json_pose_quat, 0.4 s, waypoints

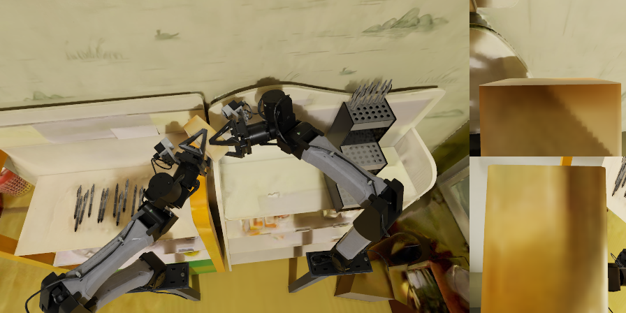R 257 73 388, -16 98 -14, 15 -11 -98, 61. L 282 100 388, 85 -49 19, -15 12 98, 60. Camera -139 44 976, 52 -3 -85, -8 -100 -2
{"right": {"position": [0.257, 0.073, 0.388], "rotation": [0.657, -0.746, -0.110, 0.010], "gripper": 0.061}, "left": {"position": [0.282, 0.100, 0.388], "rotation": [0.671, 0.546, 0.327, 0.380], "gripper": 0.060}}

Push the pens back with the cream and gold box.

{"right": {"position": [0.253, 0.072, 0.390], "rotation": [0.657, -0.745, -0.113, 0.010], "gripper": 0.084}, "left": {"position": [0.282, 0.099, 0.386], "rotation": [0.669, 0.549, 0.327, 0.379], "gripper": 0.020}}
